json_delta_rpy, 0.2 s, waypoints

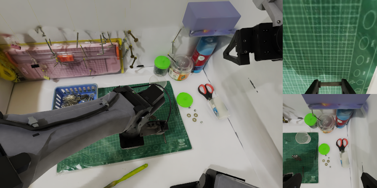R 279 -317 310, 55 0 -84, 0 -100 0, 92. L 197 -33 27, 2 -1 -100, -100 -1 -2, 35. Camera 50 -14 558, 50 -14 -85, -16 -98 6

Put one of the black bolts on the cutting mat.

{"right": {"position": {"x": -0.2, "y": 0.1, "z": 0.2}, "rotation": {"roll": 0.0, "pitch": 0.4, "yaw": -0.1}}, "left": {"position": {"x": -0.5, "y": 0.6, "z": -9.9}, "rotation": {"roll": 0.9, "pitch": 1.2, "yaw": 0.8}, "grip": 0.26}}
